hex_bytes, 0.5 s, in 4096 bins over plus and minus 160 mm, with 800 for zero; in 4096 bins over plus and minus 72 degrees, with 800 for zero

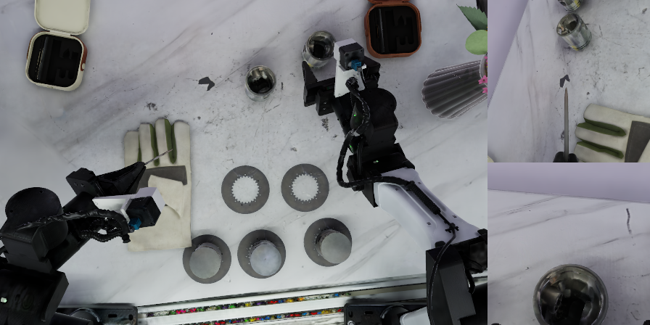R 174 784 226, -26 41 87, 96 1 28, 85. L -153 672 21, 56 55 62, 34 53 -78, 2. Camera 865, 2 100 5, 100 -2 0

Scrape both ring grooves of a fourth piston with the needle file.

7418009987FE7EA80416E800800800800800800FFF
